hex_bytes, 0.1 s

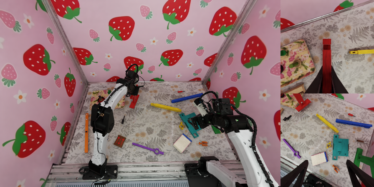R 325 651 344, -25 82 51, 90 0 44, 95. L -48 731 609, 17 86 48, 95 -1 -32, 16. Camera 893, 0 78 63, 100 0 0

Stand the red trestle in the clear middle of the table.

8008008008008008000007828687AB8297E77B2FFF
